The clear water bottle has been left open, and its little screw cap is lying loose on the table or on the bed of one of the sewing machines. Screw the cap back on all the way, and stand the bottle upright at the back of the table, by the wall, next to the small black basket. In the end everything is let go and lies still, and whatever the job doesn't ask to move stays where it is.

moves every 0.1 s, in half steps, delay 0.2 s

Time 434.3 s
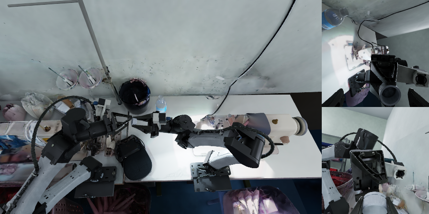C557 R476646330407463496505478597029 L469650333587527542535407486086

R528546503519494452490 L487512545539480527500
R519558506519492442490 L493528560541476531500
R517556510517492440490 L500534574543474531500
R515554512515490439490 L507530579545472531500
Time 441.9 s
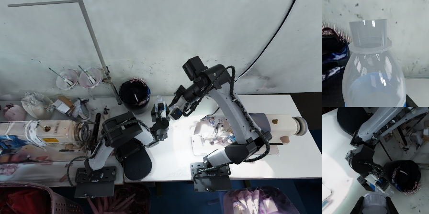C557 R511651347443582499429451551029 L500701386496504600600499504060

R494516515504502498490 L506480499497508508490
R487530529507504495490 L496468481500516522490
R484542538509508491490 L484456464500524534490
R482552552512512487490 L470470442503532547490
R483558562514514485490 L468486430504538553490
R482562566516516486490 L468504424506542557490
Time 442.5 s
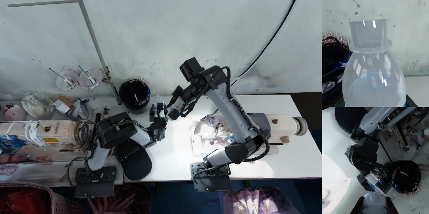C557 R509656349445583500428452550029 L496696383501504600599512498060

R480562568518518486490 L475508419505544559490
R482556556515516490490 L490498430509542549490
R482548548515514492490 L502488444510538539490
R486538537511512495490 L518476464507528523490
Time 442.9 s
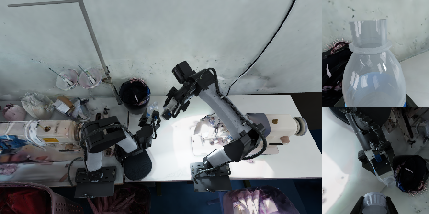C557 R505666356451587507427454551029 L487698371518507598588544481060

R489530529508510497490 L527470475505520513490
R493522525508510497490 L524478483501514506490
R496520520506508497490 L519494488499510506490
R500516516504508496490 L515504492499510506490
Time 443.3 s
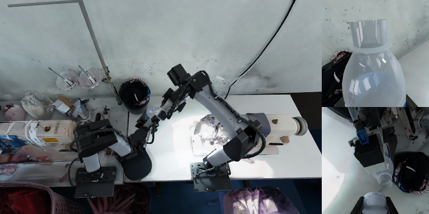C557 R503669358451587510427454551029 L488694368524505597584549477060

R502514514504506496490 L515506492498510504490
R504512515502506496490 L515506492498510502490
R505512513502506496490 L513506491498508502490
R505512513502506496490 L513504491500508502490
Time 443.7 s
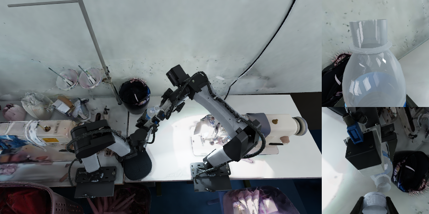C557 R502670359451587511428453551029 L489694368524505597583551476060

R505512511502506496490 L513504491500508502490
R505512511502506496490 L513504491500508500490
R505510511502506496490 L513504491498508500490
R505510511502506496490 L513504491498508500490
R505512511502506496490 L513504491498508500490
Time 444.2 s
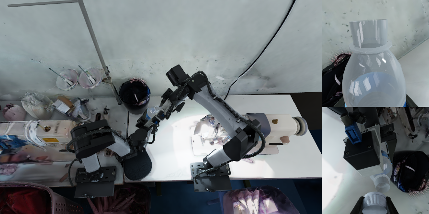C557 R502670359451587511428453551029 L489694368524505597583551476060

R505512511502506496490 L513504491498508500490
R505512511502506496490 L513504491498508500490
R505510511502506496490 L513502491498508500490
R505512511502506496490 L513502491498508500490
R505508511502506496490 L513502491500508500490
R503508508 L513502491500508500490
R503508508 L513502491500508500490
R503508506 L513500491500508498490
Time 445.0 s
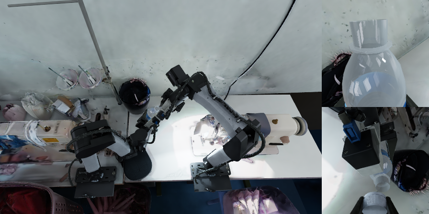C557 R503670359452587512428453551029 L489694368524506597582551476060

R503506506 L513500491498508498490
R503506506 L513500491498508498490
R503506506 L513500491500508498490
R503506506 L513500491500508498490
R503506506 L513500491500508498490
R504506504 L513500491500508498490
R502504504 L513500491500508498490
L511502493500506498490
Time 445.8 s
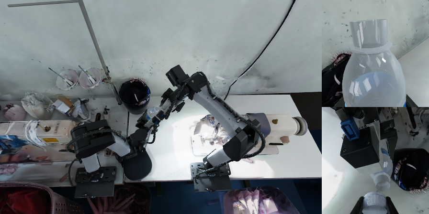C557 R503671360453587513428454552029 L489694368525506597582551476060

L506502497
L504504498
L502506498
L502506498
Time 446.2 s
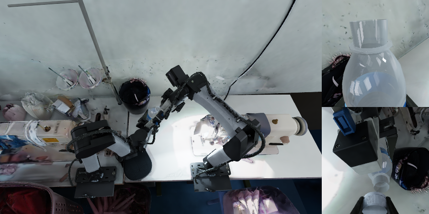C557 R503671360453587513428454552029 L490693367527505596582550474060

R489504505498498498490 L502506498
R479508510495498493490 L500506500
R477510509495498493490 L500506500
R483504506 L500506500
R496498502 L500506500
